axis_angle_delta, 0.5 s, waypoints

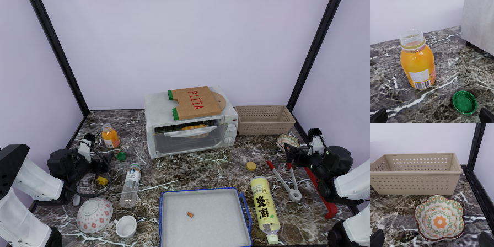R 362 -425 95, 97 4 -23, 3 -100 -7, 96. L 369 365 75, 92 -24 -30, -28 -96 -7, 96. Camera -159 22 684, 75 0 -66, -2 -100 -2

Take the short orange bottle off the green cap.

right position: -0.3 0.1 2.8; rotation: 0.16 0.99 0.01 2.3
left position: 2.9 -0.7 -2.0; rotation: -0.10 0.30 -0.95 16.6; gripper: 8.5
